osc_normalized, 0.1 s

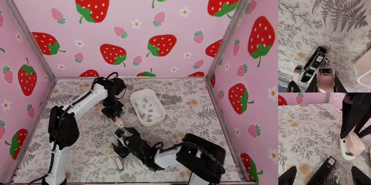R 238 37 101, 65 66 -37, 75 -63 19, 95. L 336 64 119, -12 -10 -99, 71 -71 -2, 27. Camera -121 -59 885, 64 0 -77, -1 -100 0

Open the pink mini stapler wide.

[0.025, 0.021, -0.013, -0.010, 0.006, 0.001, -1.00, 0.000, 0.000, 0.000, 0.000, 0.000, 0.000, 0.65]
